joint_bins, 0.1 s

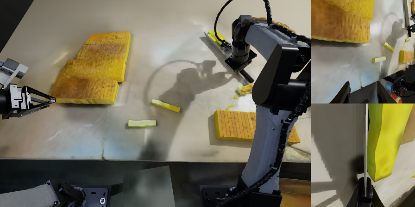R joints -7 144 122 -58 25 -35, 510 -384 18, 11 -43 -90, 41 -80 43, 16. L joints 38 87 71 -78 42 32, 260 311 177, 38 -56 -74, 1 -79 61, 42. Camera 64 -7 557, 45 1 -89, 0 -100 -1

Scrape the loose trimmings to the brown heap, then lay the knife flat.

124 132 135 129 129 123 0 128 128 128 128 128 128 115
